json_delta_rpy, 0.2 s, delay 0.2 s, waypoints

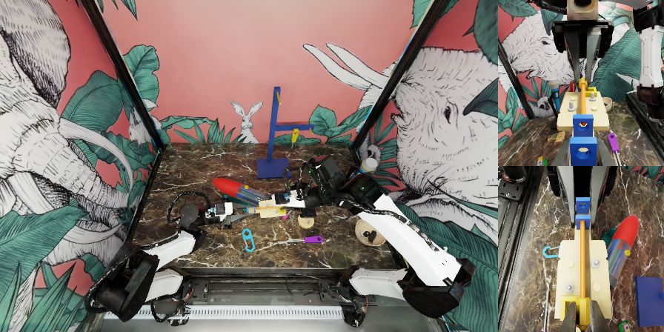R 197 -57 302, 15 65 -74, 96 10 28, 11. L 197 51 266, 6 -98 17, -95 -10 -28, 20. Camera -106 52 886, 62 0 -78, 0 -100 0

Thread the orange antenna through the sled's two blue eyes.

{"right": {"position": {"x": 1.1, "y": 6.5, "z": -0.9}, "rotation": {"roll": -0.7, "pitch": 0.0, "yaw": -0.4}, "grip": 0.00}, "left": {"position": {"x": 0.1, "y": 0.0, "z": 0.0}, "rotation": {"roll": -0.2, "pitch": -0.1, "yaw": -0.4}, "grip": 0.00}}
